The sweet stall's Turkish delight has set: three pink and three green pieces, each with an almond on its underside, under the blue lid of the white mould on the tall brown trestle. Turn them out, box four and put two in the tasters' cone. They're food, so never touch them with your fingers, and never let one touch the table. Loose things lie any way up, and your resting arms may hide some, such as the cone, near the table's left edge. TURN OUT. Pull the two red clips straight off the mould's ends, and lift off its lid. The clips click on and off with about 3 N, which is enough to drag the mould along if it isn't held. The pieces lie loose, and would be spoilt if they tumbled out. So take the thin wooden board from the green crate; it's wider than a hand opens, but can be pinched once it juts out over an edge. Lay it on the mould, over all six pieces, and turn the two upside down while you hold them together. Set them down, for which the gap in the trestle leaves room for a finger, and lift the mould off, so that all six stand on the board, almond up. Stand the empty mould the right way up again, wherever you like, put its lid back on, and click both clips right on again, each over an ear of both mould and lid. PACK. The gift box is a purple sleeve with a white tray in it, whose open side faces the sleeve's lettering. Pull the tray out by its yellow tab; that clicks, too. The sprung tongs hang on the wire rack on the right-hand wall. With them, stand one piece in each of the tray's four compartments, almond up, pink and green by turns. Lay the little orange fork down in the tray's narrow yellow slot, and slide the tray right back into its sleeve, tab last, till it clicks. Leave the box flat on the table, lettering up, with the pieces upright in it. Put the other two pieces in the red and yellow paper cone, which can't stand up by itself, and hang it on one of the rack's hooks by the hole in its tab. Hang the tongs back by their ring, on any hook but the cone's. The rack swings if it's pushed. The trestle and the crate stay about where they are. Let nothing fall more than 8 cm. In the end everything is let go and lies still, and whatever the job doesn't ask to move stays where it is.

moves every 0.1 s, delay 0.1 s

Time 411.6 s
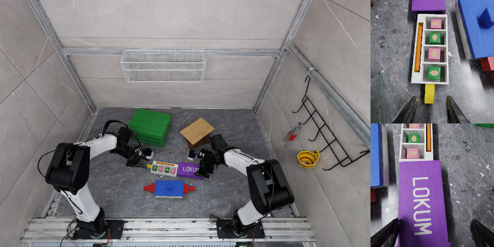C550 R513711357441580512519499598091 L450712359562577489484499401037

R491495486495494505500
R491495487495494505500
R492495489496495505500
R494496492497496504500
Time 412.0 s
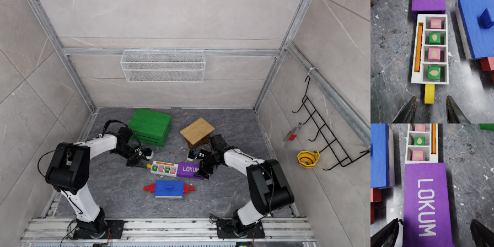C550 R511710355439579509516501599091 L450712359562577489484499401037

R496497495498498503500
R498499497
hold
hold
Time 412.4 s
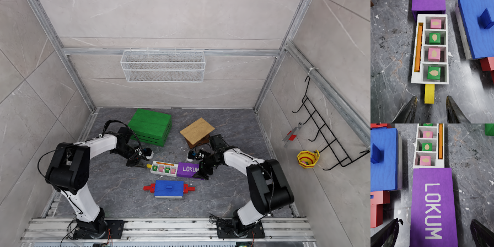C550 R510709354437577506514504599091 L450712359563577489484499401037

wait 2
R500508501 L500506501499500497500
R500515501 L501512502499501493500
R499520500500500499500 L503517501498501491500
R500522498 L503520499497501490500
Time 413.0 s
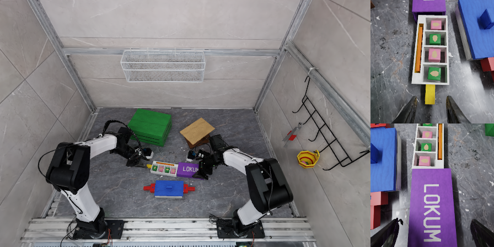C550 R510711354436577506513504599091 L450713360564576489484499401037

R500519498 L504518498498502491500
R501514500 L504511499499502493500
R501512501 L503509500500502493500
R501512500 L503509499499501493500
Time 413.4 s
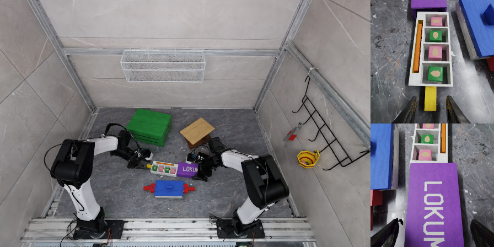C550 R509715354437577505513504599091 L450717360569572487483499401037

R502514498500500499500 L502511498498501493500
R502515497 L502513497498501493500
R502514498 L503512497498501493500
R502511498 L502509497498501495500
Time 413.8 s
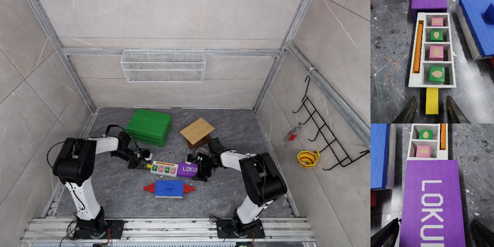C550 R509718354437577505512504599091 L451719360572568487483499402037

R502508498 L502506497498501496500
R502506497500500500469 L501504497498500497500
R502505497500500500469 L501504498498500497500
R502506496500500499483 L500505498
